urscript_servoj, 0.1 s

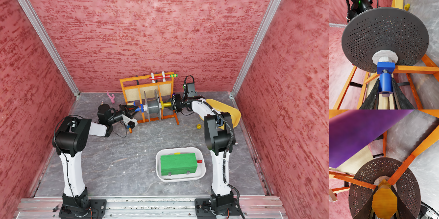R joints 12 125 98 -19 -43 91, 517 -78 136, 35 77 -53, -71 -15 -68, 25. L joints -10 123 60 58 49 87, 484 97 135, 52 -85 -6, -13 -1 -99, 24. Camera -131 -60 883, 63 -1 -77, -1 -100 0
servoj([0.2045, 2.1838, 1.7041, -0.3289, -0.7588, 1.5804]) # right
rq_move(187) # right
servoj([-0.1675, 2.1426, 1.0443, 1.0202, 0.8613, 1.5249]) # left
rq_move(190) # left

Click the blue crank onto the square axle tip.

servoj([0.2149, 2.1881, 1.7164, -0.3496, -0.7760, 1.5694]) # right
rq_move(223) # right
servoj([-0.1996, 2.1703, 1.0784, 1.0307, 0.8622, 1.5279]) # left
rq_move(225) # left
